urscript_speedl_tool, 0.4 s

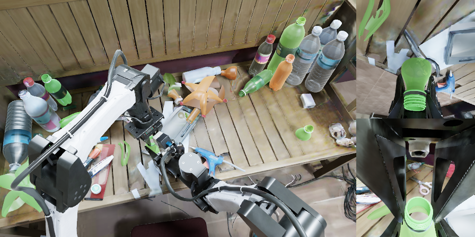R -80 697 302, -71 16 69, 70 -1 72, 42. L -81 667 304, 18 97 -19, 70 1 72, 26. Camera 797, 0 87 49, 100 0 0

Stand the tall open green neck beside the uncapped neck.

speedl(in_tool([0.000, 0.000, 0.000, 0.00, 0.00, 0.00]), a=5) # right
rq_move(156) # right
speedl(in_tool([0.000, 0.000, 0.000, 0.00, 0.00, 0.00]), a=5) # left
rq_move(139) # left
